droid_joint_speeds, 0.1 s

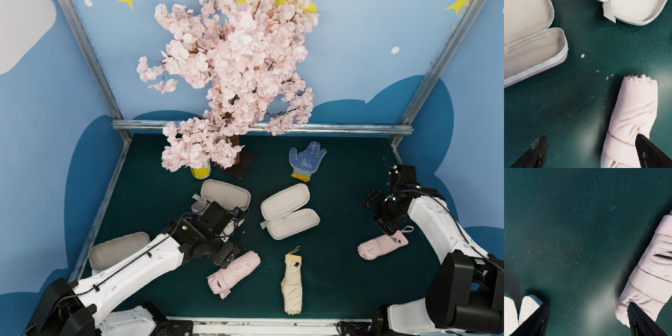R joints -3 84 60 -48 -4 43, 315 -335 106, 31 2 -95, -73 -64 -26, 75. L joints -40 69 47 -42 -2 3, 217 129 102, 34 -25 -91, -65 -75 -4, 80. Camera -113 63 885, 62 -2 -79, 0 -100 2

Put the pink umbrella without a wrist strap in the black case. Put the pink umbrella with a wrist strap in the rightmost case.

[-0.33, -0.05, -0.04, -0.06, 0.11, 0.11, 0.18, -0.27, 0.19, 0.24, -0.36, 0.06, 0.05, 0.13]
